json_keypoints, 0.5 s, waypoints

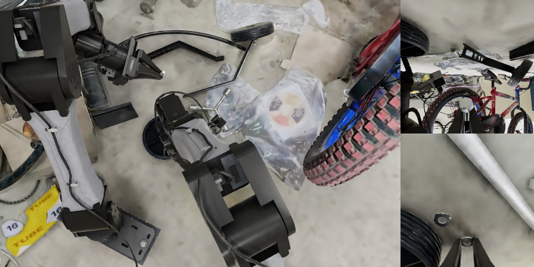R 216 109 11, -1 -1 -100, -27 -96 2, 16. L 348 260 115, 23 -81 -54, 96 29 -1, 7. Camera 90 17 851, 23 11 -97, 45 -89 0
{"right": {"points": [217.8, 110.2, 131.2, 221.0, 126.1, 10.9, 211.2, 91.5, 11.5]}, "left": {"points": [320.1, 357.3, 179.9, 361.1, 264.2, 114.7, 335.2, 256.5, 115.1]}}

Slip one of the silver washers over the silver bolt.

{"right": {"points": [240.1, 121.3, 208.5, 245.7, 149.3, 91.0, 241.1, 119.4, 87.6]}, "left": {"points": [321.0, 353.3, 187.0, 358.6, 259.3, 121.9, 339.5, 253.6, 122.2]}}
